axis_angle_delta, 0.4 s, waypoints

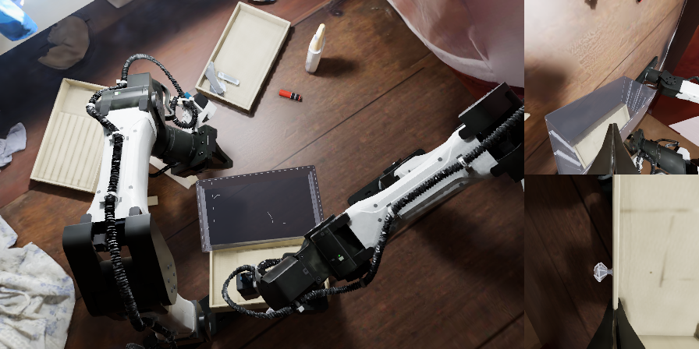R -62 56 82, -31 38 -87, 77 -44 -47, 3. L 218 19 110, -49 -52 -70, -29 -66 69, 0. Camera 46 56 856, 15 -10 -98, -56 -83 0

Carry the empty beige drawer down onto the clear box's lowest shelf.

right position: 0.0 0.1 -0.1; rotation: 0.37 -0.26 0.89 1.7; gripper: 0.0
left position: -0.5 -1.9 -2.4; rotation: -0.22 0.64 -0.73 10.8
